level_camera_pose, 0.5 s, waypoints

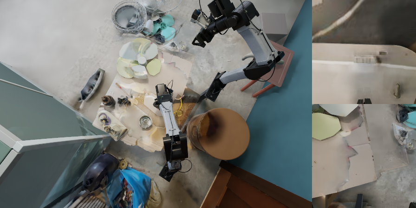R 224 671 480, -39 89 24, 54 1 84, 92. L 34 936 146, -3 100 3, 85 4 -52, 4. Camera 974, 0 99 17, 100 0 0
R556668370461589524554501584092 L509734286497600503585504448004

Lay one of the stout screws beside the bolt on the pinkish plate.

R556668370460589524554501584092 L511735287500600502583501445000
